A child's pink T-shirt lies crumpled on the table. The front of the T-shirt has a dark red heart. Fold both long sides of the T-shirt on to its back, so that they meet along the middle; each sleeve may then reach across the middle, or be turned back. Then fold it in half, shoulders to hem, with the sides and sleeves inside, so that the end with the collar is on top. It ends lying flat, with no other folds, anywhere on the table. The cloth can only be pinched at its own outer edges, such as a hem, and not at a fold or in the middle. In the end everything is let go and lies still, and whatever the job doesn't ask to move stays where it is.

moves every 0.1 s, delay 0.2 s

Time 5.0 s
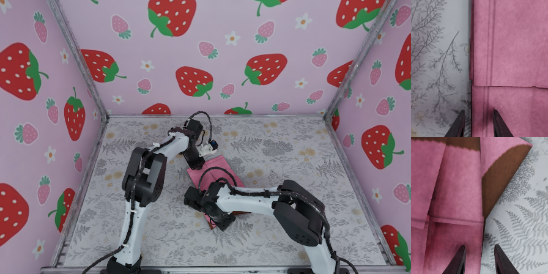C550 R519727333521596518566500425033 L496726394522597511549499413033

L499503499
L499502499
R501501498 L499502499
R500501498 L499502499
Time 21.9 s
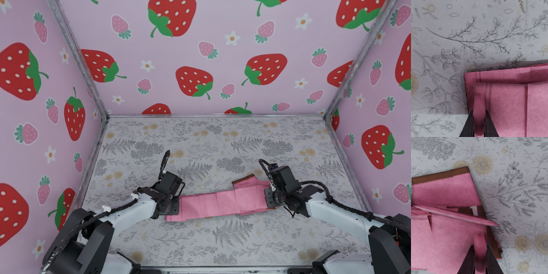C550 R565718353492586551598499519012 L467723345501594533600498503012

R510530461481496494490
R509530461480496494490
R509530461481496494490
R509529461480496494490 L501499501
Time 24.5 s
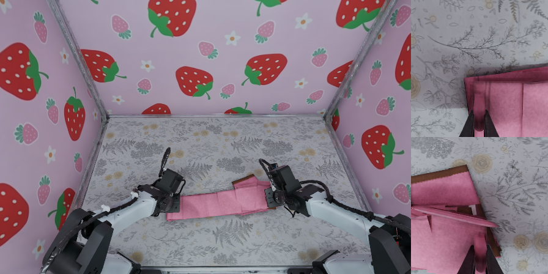C550 R566717353492586550598498519012 L468720347501594535600498502012

R504452538513497496490 L494444553523500501490
R504444547518497497490 L494440557525500501490
R504441551520498497490 L494437560527500501490
R504440554522498497490 L494434562528500501490
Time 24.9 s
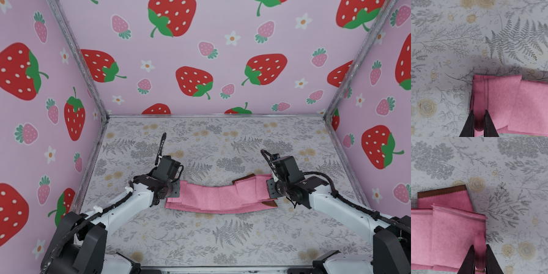C550 R567708361493582556598494520012 L468707360502587550600497501012

R502439556523498496490 L494433563528500501490
R502439558523498496490 L495434564528499501490
R502437558524499497490 L495435564527499501490
R502434560525499497490 L495433564528499501490
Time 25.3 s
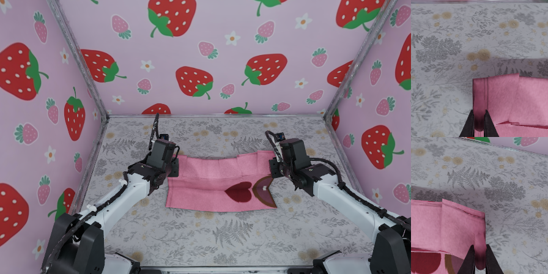C550 R568693375494571571598490518012 L467691374503575566600496500012

R502431560526499498490 L494430564529499501490
R501429561526499498490 L493427564531499501490
R501428560527499498490 L493425563531499501490
R500427559528499498490 L493423563532499500490
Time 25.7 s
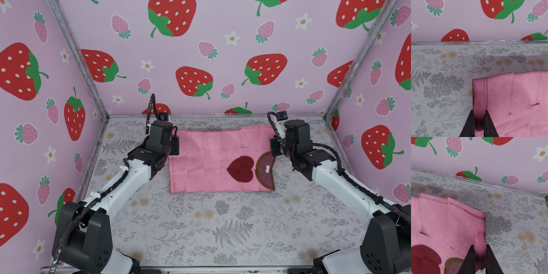C550 R569675394494552585598485516012 L468674394503557582600496499012

R500426558528499498490 L493420562532499500490
R500425557528499499490 L493418560532499500490
R500422556529498499490 L493417558532500500490
R500426551527498499490 L494421552531500500490
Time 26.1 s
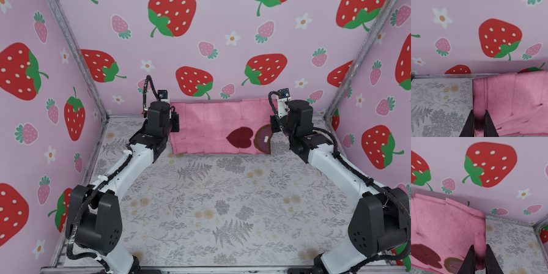C550 R570658413496532595597480511012 L467658412502538593600497499012

R499431546525498499490 L494426547529501500490
R498440537522498499490 L494435537526501500490
R498447530520497499490 L494441530524501500490
R499457521516497499490 L493450521520501500490
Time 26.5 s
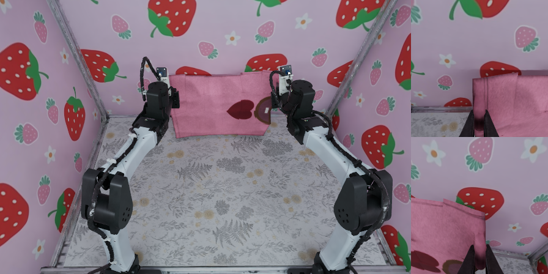C550 R570641430496511599597478506012 L467642429501517599600497500012

R499463515513498499490 L494456515517501500490
R499471508510498499490 L494464508514501500490
R498476504508498499490 L494469504512501500490
R498480502507498499490 L493473502511501500490
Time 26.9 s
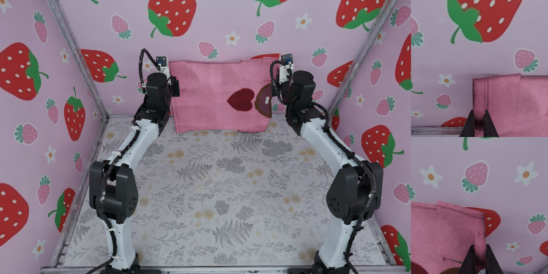C550 R570633437496501600597477504012 L467635436501507600600497499012

R499482502506498499490 L493474501510501500490
R499482502506498500490 L493475501510500500490
R499482502506499500490 L493475501510500499490
R499484501506499500490 L494476501510500499490
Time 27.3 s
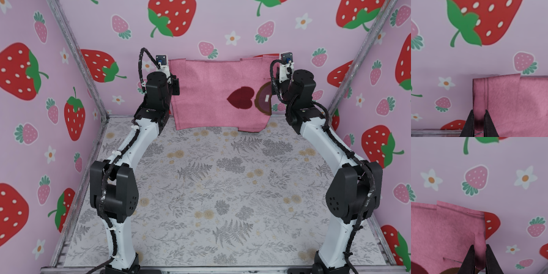C550 R570632437495499600597477504012 L467634436501505600600497499012

R499489500504499500490 L496481501508500499490
R500495500 L499487500506501500490
R500499501 L501494500
hold
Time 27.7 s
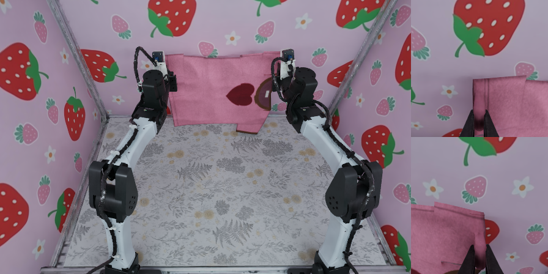C550 R570627438494494600597477504012 L465628436501498600600497499012

R500502500 L500502500
R500503500 L500504500
R500502500 L500505500
R500502500 L500505500
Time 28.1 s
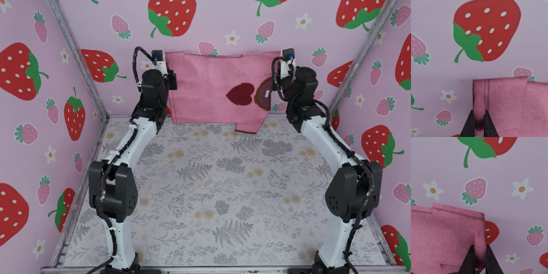C550 R570627438494493600597477504012 L466626436502495600600497498012

R500502500 L500505500
R500502500 L500505500
R500502500 L499505500
R500502500 L500505500
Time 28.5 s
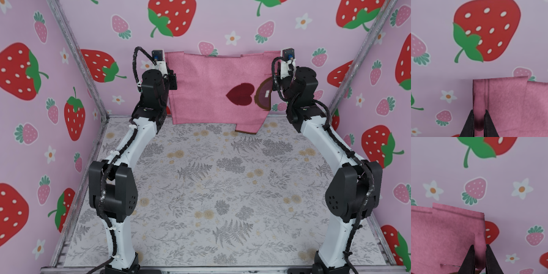C550 R570627438494493600597477504012 L466626436502495600600497498012

R500502500 L500504500
R500502500 L500504500
R500502500 L500503500
L500502500
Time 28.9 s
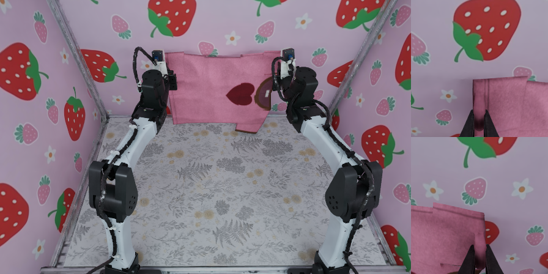C550 R570627438494493600597477504012 L466627436502495600600497498012

R500502500
R500502500
hold
hold
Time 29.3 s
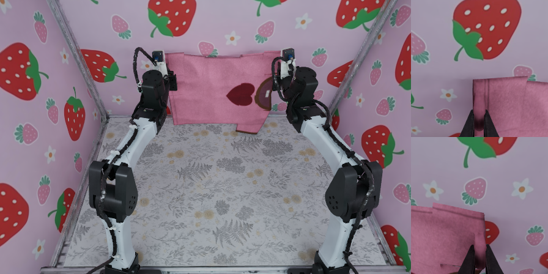C550 R570627438494493600597477504012 L466627436502496600600497498012

hold
hold
hold
hold
hold
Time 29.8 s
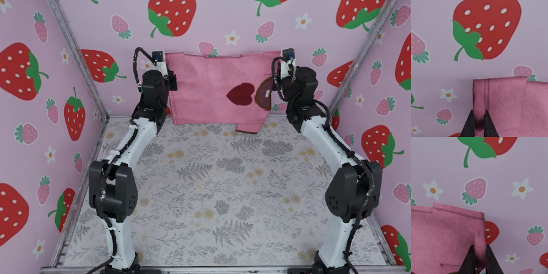C550 R570627438494493600597477504012 L466627436502496600600497498012

hold
R500508496 L500506496
R500513492 L500511492
R500525483 L500524483
R501523472 L499523472
R500515460506500501490 L500514461506500498490
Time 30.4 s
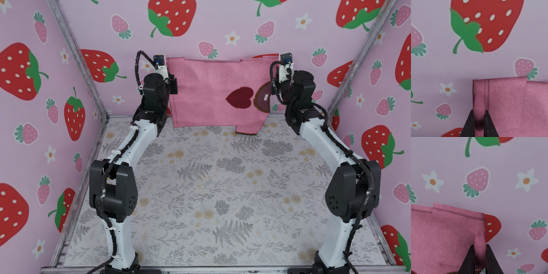C550 R570635438494498600597476506012 L466635436502501600600498498012

R500504455510501502490 L500501456510500497490
R499495451511501503490 L501493451511499497490
R497494449509501503490 L504493449510499497490
R498496448506501503490 L505496447506499497490
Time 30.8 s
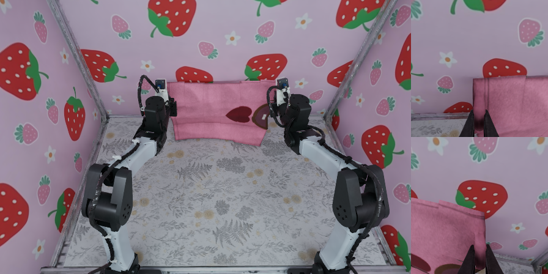C550 R571654428494506600596475507012 L464654427502509600600500498012

R499499447503501503490 L504499447503499497490
R499504448496502503490 L502503447497498497490
R499510448490502503490 L502507448491498497490
R499518448483502502490 L502515448484498497490
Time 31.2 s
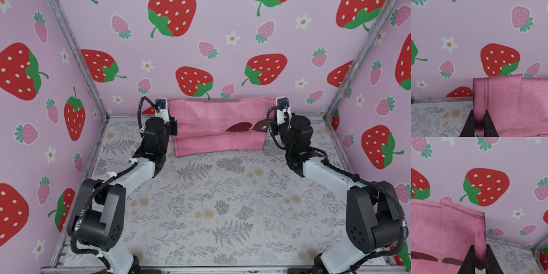C550 R570661411493508599596475509012 L465661410503512599600500497012

R501529447477502501490 L501526447478498498490
R501541447471503500490 L500539447472498499490
R502550447466503500490 L500548446467498500490
R502556446462503499490 L500555446463498501490
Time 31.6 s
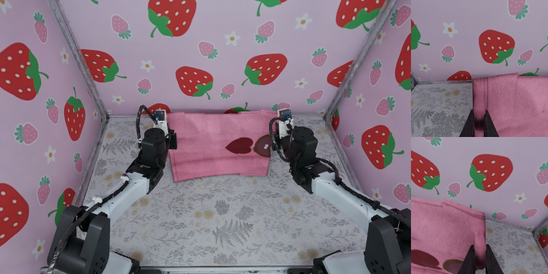C550 R568664396492522597597479512012 L466664395503524597600497497012

R503559445460502498490 L499559444460498502490
R503555445459502498490 L499557445458498502490
R502547446459502499490 L499549446459498501490
R500544448459501501490 L500545449459499500490
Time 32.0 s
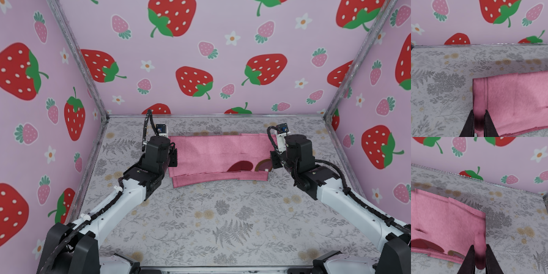C550 R568680381494554584597483518012 L467679380502556583600497499012

R499547449457500501490 L501549449457499501490
R499553448455500500490 L501554448455500501490
R499552447454499500490 L499553446454500501490
R500547445460500500490 L499548444460500501490
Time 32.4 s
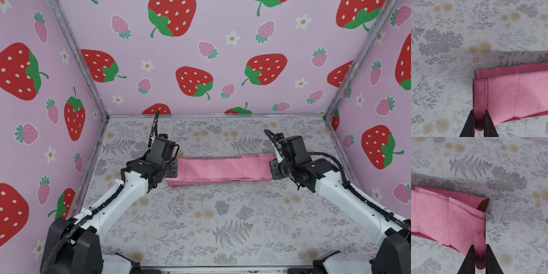C550 R568692368494581559597491521012 L467691369502582557600497501011

R501542444466500500490 L498543444466499500490
R501539441481500500490 L497539442481499500490
R502542438492500500490 L496541440493499501490
R502545445500499499490 L496544447501499501490
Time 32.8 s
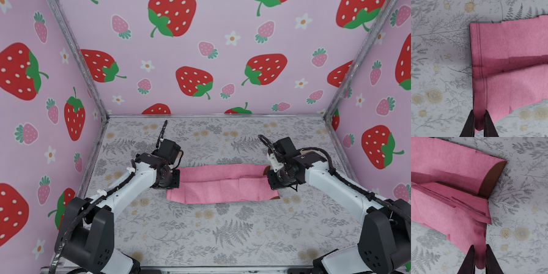C550 R567706356494595529597499523012 L468705358502596526600498501011

R500539466508500501490 L501538467509499500490
R499530490511501501490 L501529492512498500490
R500525500510502500490 L500524503511497501490
R499511506508501500490 L500511507509497501490
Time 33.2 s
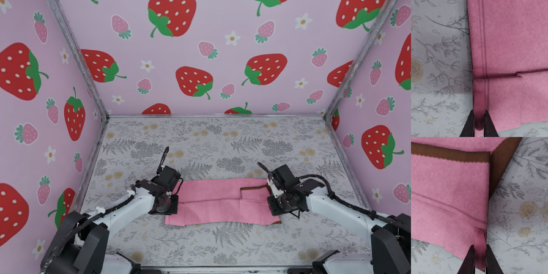C550 R568721339494596527597500524012 L466720341502597523600498500011

R500504504505501499490 L500505505506498502490
R501502500 L498503500502499503490
R503503496 L496504496500499503490
R504505493498500497490 L494505494498499504490
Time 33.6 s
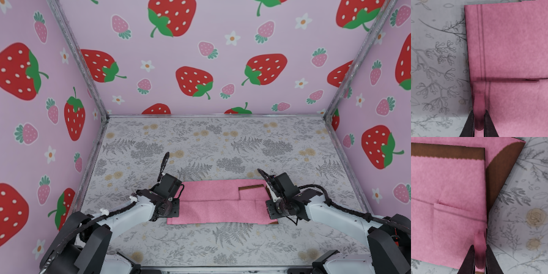C550 R567724341492593535597499522012 L468723343504594533600495502011

R505505492498499497490 L494506493498499504490
R504505492497499497490 L495505493498500504490
R504504493498499498490 L496505493497500503490
R503502495 L496503495
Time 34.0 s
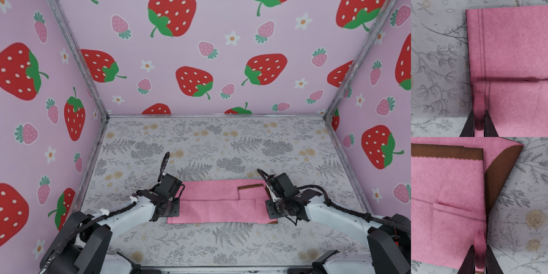C550 R567725341493593536597499522012 L467723343503594534600496502011

R502502496 L497502496
R501500497 L498501497
L499500498
hold
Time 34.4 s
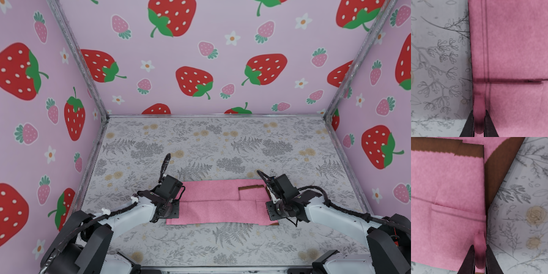C550 R568725340494594535597498522012 L467724342501595532600498502011

hold
hold
hold
hold
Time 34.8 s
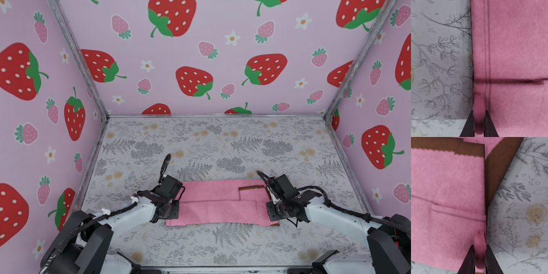C550 R568726340494594534597498523012 L466725341500595531600499502011

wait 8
R500495505502500500490 L500494506503500499490
R500490510504500500490 L500489511505500499490
R501477522510501500490 L501476523511500499490
R501464533515501500490 L501463534517500499490
R500449548522501500490 L499448548524500500490
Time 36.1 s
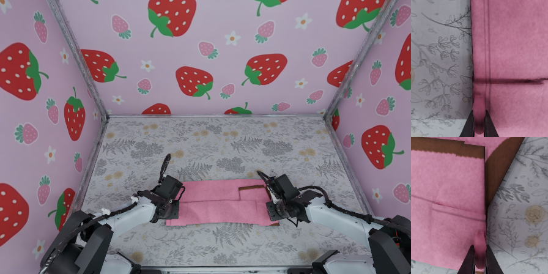C550 R568725340494593535597497524012 L466724342500595532600499502011

R502440557527501500490 L498439556528500500490
R503435562529501500490 L497434561530500501490
R503432565531501500490 L498431564532501501490
R502428567533501501490 L498428565533501501490
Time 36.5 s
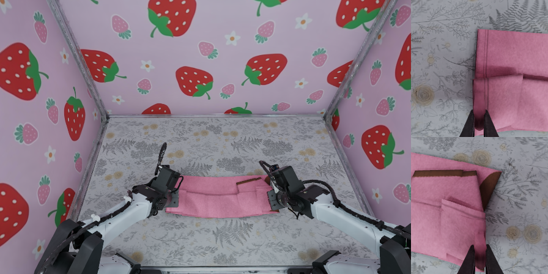C550 R568712351494586551597493523012 L467711353501587549600497502011

R501425568534501501490 L498426565535501500490
R501423569535501501490 L499422566536500500490
R501421570535501501490 L499421567536500500490
R501421570535501501490 L500420567536500500490
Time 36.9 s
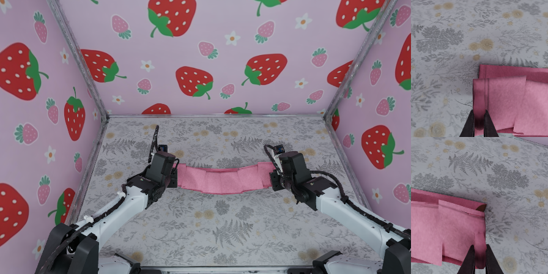C550 R569696368494569572597486521012 L466695369501571570600497501011

R502420569536501502490 L499419567536500500490
R502416568537501502490 L498416566537500500490
R502412567538501503490 L498412565539500500490
R501409566539501503490 L498410563539501499490
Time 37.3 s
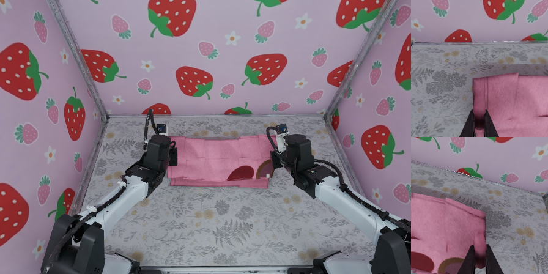C550 R569679387494548587597480517012 L466678387501551586600497500011

R501408565539500503490 L499408561540501499490
R501416564536499503490 L500414560537502499490
R501422563534499503490 L501420559535502499490
R501439563528499503490 L501437559529502499490
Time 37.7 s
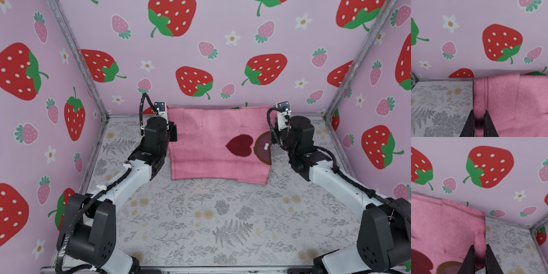C550 R570661406496523597596476510012 L465661406500526597600498501011

R501452563523498503490 L501450559524502499490
R501466558518498503490 L501464554518503500490
R502474552514498503490 L501473548514503500490
R502477538512498503490 L501475534512503500490
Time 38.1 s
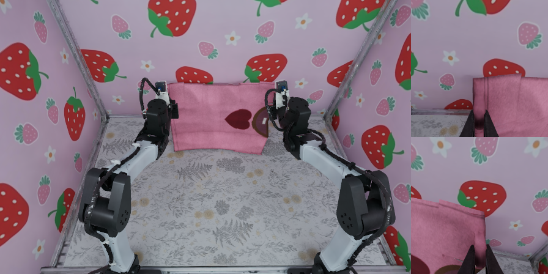C550 R569651427496505600596474506012 L465652427499508600600497501011

R501477528511498503490 L501476524511503500490
R502477515510499503490 L500476512510503500490
R503476509510499503490 L500475506509502500490
R504477506509499503490 L499476502509502500490
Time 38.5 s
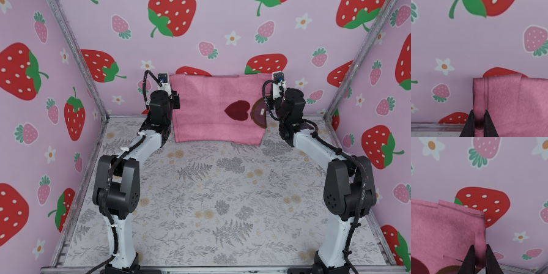C550 R569652438495502600597474506012 L466652438500504600600497500011

R504477506509499503490 L499477502509502500490
R504477506509499503490 L499478502508502500490
R504478506509500503490 L499478502508502500490
R503481504508500502490 L499479502508501500490
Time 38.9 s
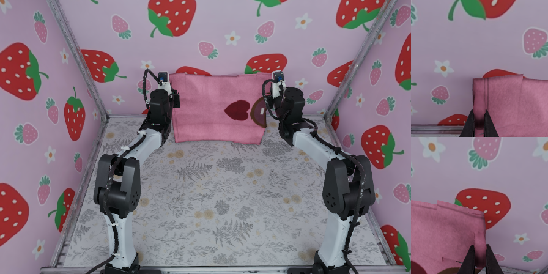C550 R569651439494502600597475506012 L466651439500504600600497500011

R501486502506500502490 L500483501507501500490
R500490501504500502490 L501489500505501500490
R500494500 L501495500
hold
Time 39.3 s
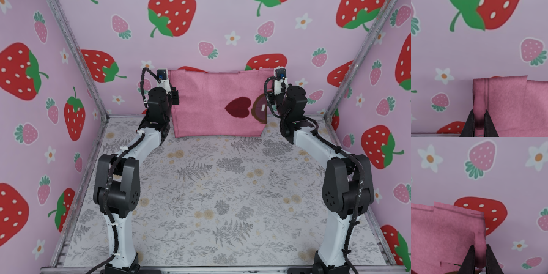C550 R570647440494496600597475504012 L465647439502498600600497498011

hold
R500502500
R500503500 L499502500
R500502500
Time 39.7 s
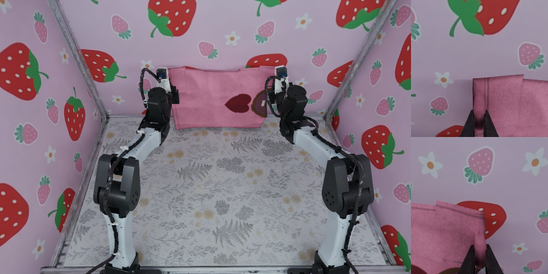C550 R570645441494493600597477504012 L466645439502496600600497498011

R500503500
R500503500
R500503500
R500503500
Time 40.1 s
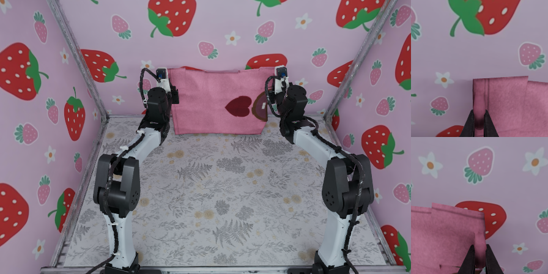C550 R570645441494493600597477504012 L465645439502496600600497498011

R500502500
R500503500
R500502500
R500502500
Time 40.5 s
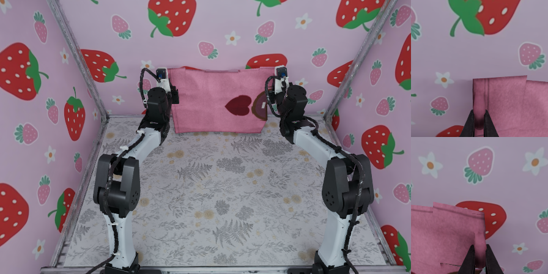C550 R570645441494493600597477504012 L465645439502496600600497498011

R500502500
R500502500
R500502500
R500502500
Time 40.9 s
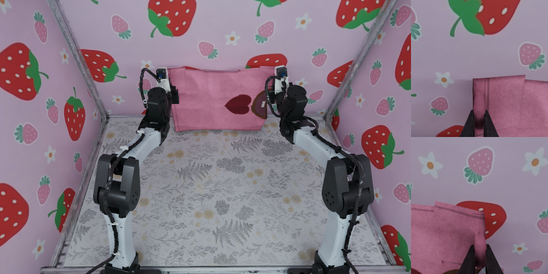C550 R570645441494493600597477504012 L465645439502496600600497498011

R500502500
hold
hold
hold
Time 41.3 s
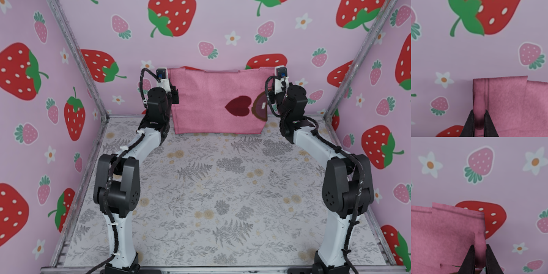C550 R570645441494494600597477504012 L465645439502496600600497498011

hold
hold
hold
hold
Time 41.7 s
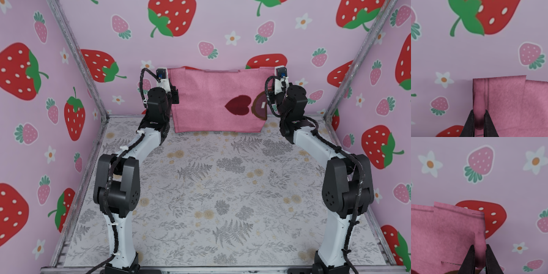C550 R570646441494494600597477504012 L465646439502496600600497498011

hold
hold
hold
hold
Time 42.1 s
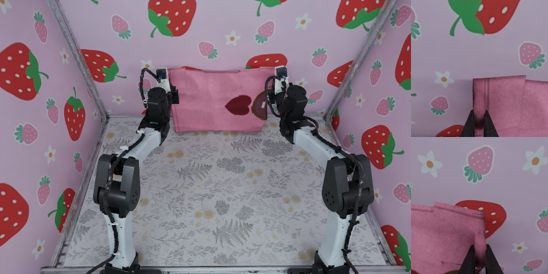C550 R570646441495494600597477504012 L465646439502496600600497498011

hold
hold
hold
hold
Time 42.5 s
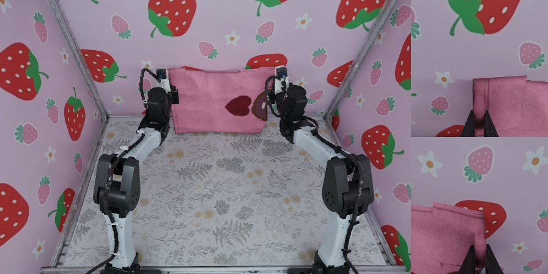C550 R570646441495494600597477504012 L465646439502496600600497498011

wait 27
R500502494 L500501493
R500503487 L500502487
R501505471 L500504471
R502496456504500500490 L500494456504500499490
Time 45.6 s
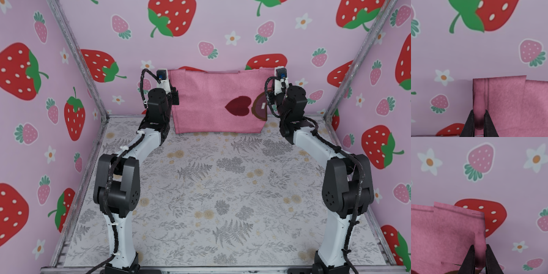C550 R570648440495496600597476504012 L465649439502499600600497498011

R501484443508500501490 L501486444508500498490
R499474439512499502490 L502480441511499498490
R500475439511500502490 L504483442510499498490
R502481441509501502490 L503489443508499498490
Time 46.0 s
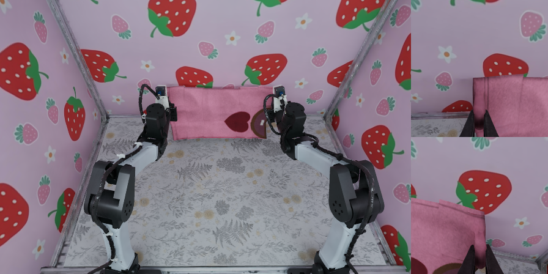C550 R570662428494505600597475507012 L464659426502506600600499498011

R502489444504501502490 L501495445503498498490
R501495445500501502490 L500500446499498498490
R501501447496501502490 L501505448495498498490
R502509447491502502490 L500513448491498498490
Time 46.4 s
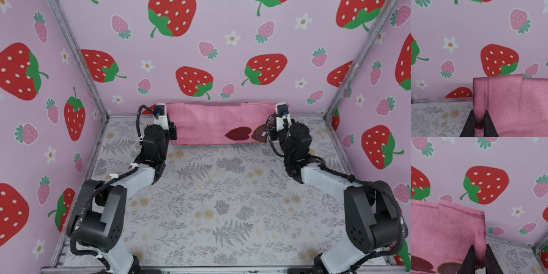C550 R570664409494505600596475507012 L465663407503507600600499497011

R502518447487502502490 L500523449487498499490
R502526447485502502490 L500530449484498500490
R503531448482502501490 L500535450481497500490
R504534449480502501490 L499538451479497500490
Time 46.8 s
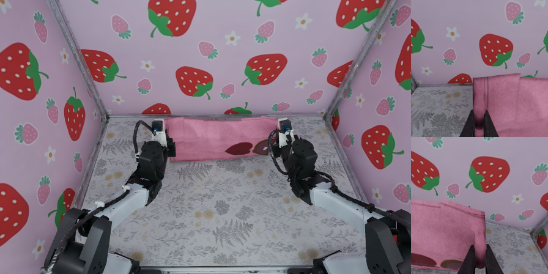C550 R569668392493513599597476510012 L465667390504514599600497496011

R504536456475502500490 L498541456474497501490
R504539460470502500490 L497544461469497502490
R505543466464503499490 L496547466463497502490
R504539469462502500490 L497545469460497503490
